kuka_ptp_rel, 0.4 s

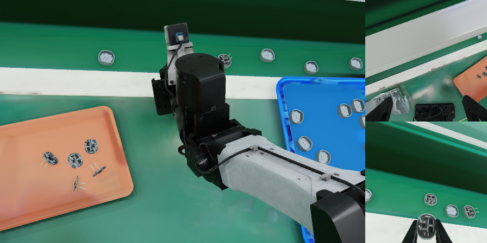R joints 39 103 45 21 18 -5, 382 -67 60, 79 24 -56, 44 -86 24, 25. L joints 22 62 90 -92 11 20, 189 353 302, 47 -1 -88, 0 -100 1, 94. Camera 0 1 705, 40 -15 -90, 25 -93 26

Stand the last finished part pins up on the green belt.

R: PTP_REL {A1 0.49, A2 9.98, A3 3.30, A4 6.39, A5 0.11, A6 6.96}
R: GRIP(14.2)
L: GRIP(94.6)
